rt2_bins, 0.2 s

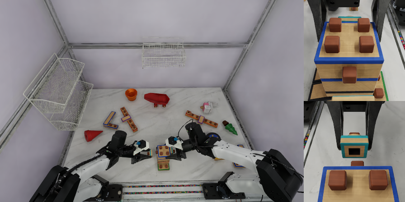R 169 -25 118, -5 87 -50, 100 5 0, 63. L 162 68 109, 4 -93 -38, -100 -5 1, 30. Camera -127 62 878, 65 -1 -76, -2 -100 0

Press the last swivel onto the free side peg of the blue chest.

0 128 128 128 128 128 128 196 128 128 128 128 128 128 255
